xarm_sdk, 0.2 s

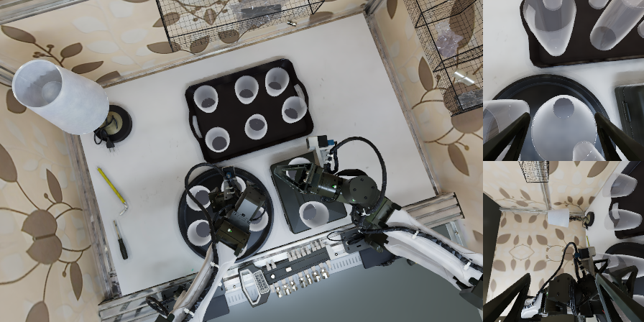R 278 -43 280, 57 82 -6, 0 -8 -100, 94. L 278 86 91, 55 -6 -83, -11 -99 1, 94. Camera 254 64 974, 11 -3 -99, -29 -96 0
right.set_servo_cartesian([278.5, -42.7, 280.0, -93.4, -2.7, -34.7])
right.set_gripper_position(843)
left.set_servo_cartesian([278.4, 86.1, 91.2, 179.5, -33.4, -5.8])
left.set_gripper_position(846)

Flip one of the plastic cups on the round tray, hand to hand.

right.set_gripper_position(850)
left.set_servo_cartesian([281.7, 83.1, 83.1, 181.0, -32.2, -6.9])
left.set_gripper_position(811)
